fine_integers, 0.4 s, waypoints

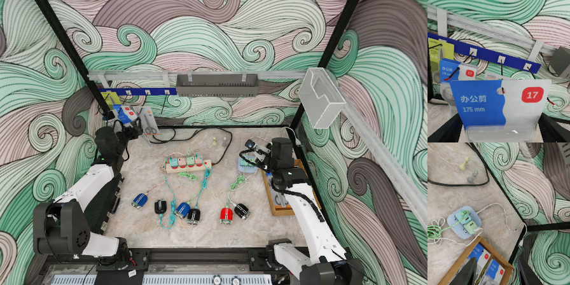R 353 -270 264, 82 7 -57, 50 -57 65, 46. L 483 312 319, 100 0 -6, 1 -96 27, 84. Camera -108 -69 883, 64 1 -77, 0 -100 -1
35283,-27036,26434,21916,11919,12051,4575,48262,31220,31875,21430,2910,20075,8393

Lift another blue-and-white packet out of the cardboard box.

33124,-30342,23503,24949,10660,9636,4606,48399,34490,29204,22040,54,21176,7861
